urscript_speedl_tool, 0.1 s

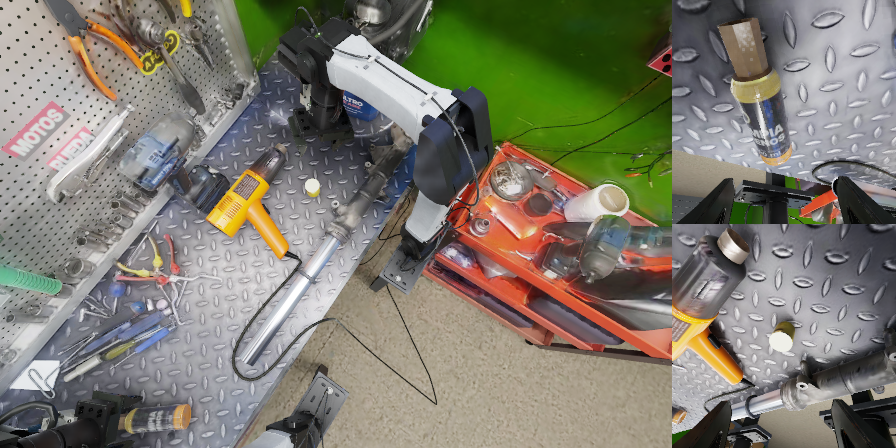R -39 647 354, -16 97 -19, 94 21 28, 72. L -375 697 -173, 26 97 3, 6 -5 100, 73. Camera 804, 0 96 28, 100 0 0

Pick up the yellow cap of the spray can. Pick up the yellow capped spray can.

speedl(in_tool([0.035, -0.007, 0.137, -0.17, -0.46, 0.83]), a=5) # right
rq_move(69) # right
speedl(in_tool([0.026, -0.025, 0.041, 0.02, -0.23, -0.15]), a=5) # left
rq_move(57) # left
